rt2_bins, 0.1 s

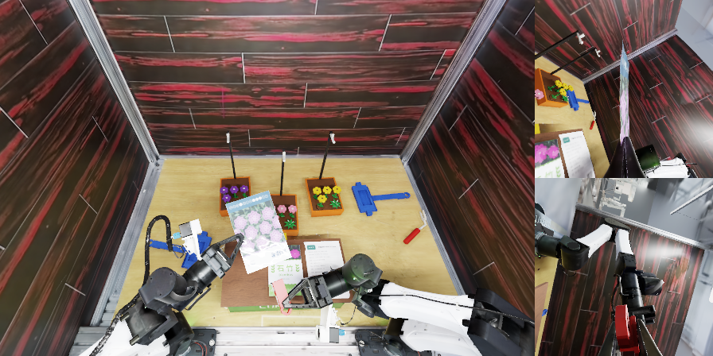R 50 10 247, -37 93 7, -26 -17 95, 18. L 172 124 330, 70 -70 14, -41 -23 88, 2. Camera -116 53 914, 63 0 -78, 0 -100 0

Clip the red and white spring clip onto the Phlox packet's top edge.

0 130 129 129 128 128 127 241 128 128 128 128 128 128 255
